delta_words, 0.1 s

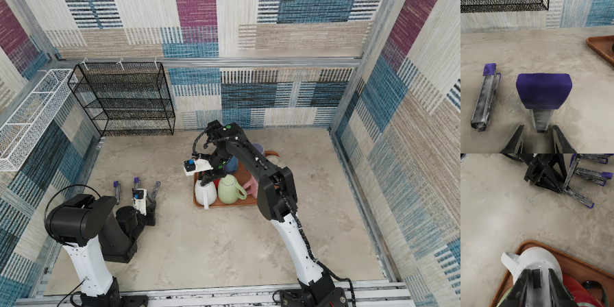R -114 763 500, -55 80 -24, -44 -3 90, 23. L -331 872 467, 9 41 91, 100 1 -10, 33. Camera 883, -1 77 64, 100 2 0

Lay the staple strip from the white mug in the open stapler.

R left 3 down 6 near 4 ccw 1 close 1 L right 2 up 12 near 6 tipaway 2 cw 1 open 1
